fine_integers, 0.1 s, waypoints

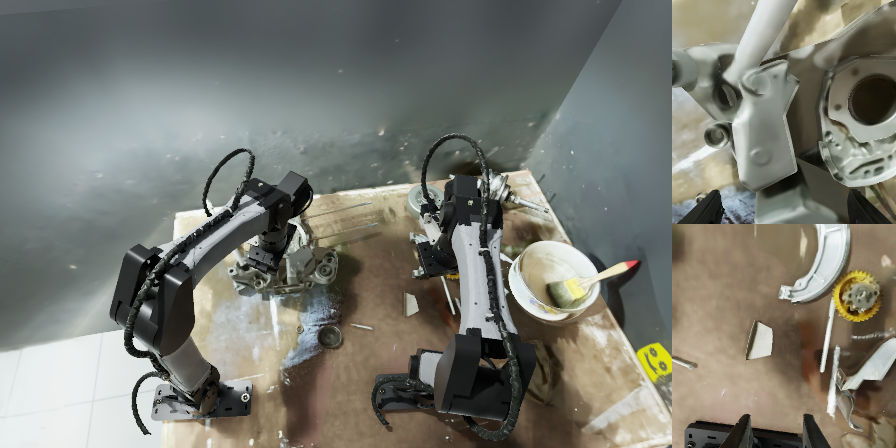R 204 -259 164, 13 2 -99, 17 -99 0, 31. L 273 85 123, 14 12 -98, 93 -37 9, 74. Camera -177 -31 922, 55 -3 -83, -4 -100 1
20443,-25864,16422,-31109,-2641,-2051,3108,27340,8503,12317,-25633,-17575,-2933,7394

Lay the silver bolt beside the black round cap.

20404,-25850,16380,-31119,-2639,-2099,3128,23344,13958,18411,-25054,-17141,-1577,7494
